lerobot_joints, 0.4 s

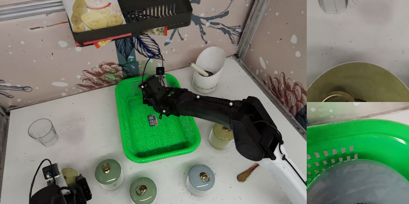R joints 32 147 122 -23 38 35, 590 -74 61, 75 -26 -60, -32 -95 2, 86. L joints 4 77 17 25 1 0, 332 327 65, 80 6 -59, 7 -100 0, 79. Camera 68 131 717, 58 -19 -79, -32 -95 0
{"right_j1.pos": 31.6, "right_j2.pos": 147.4, "right_j3.pos": 122.1, "right_j4.pos": -23.3, "right_j5.pos": 38.0, "right_j6.pos": 34.6, "right_grip.pos": 99, "left_j1.pos": 4.1, "left_j2.pos": 76.8, "left_j3.pos": 16.8, "left_j4.pos": 24.6, "left_j5.pos": 0.7, "left_j6.pos": -0.4, "left_grip.pos": 90}

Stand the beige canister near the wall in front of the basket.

{"right_j1.pos": 31.6, "right_j2.pos": 147.5, "right_j3.pos": 122.2, "right_j4.pos": -23.2, "right_j5.pos": 37.8, "right_j6.pos": 34.4, "right_grip.pos": 100, "left_j1.pos": 4.1, "left_j2.pos": 76.9, "left_j3.pos": 16.4, "left_j4.pos": 25.1, "left_j5.pos": 0.7, "left_j6.pos": -0.4, "left_grip.pos": 73}
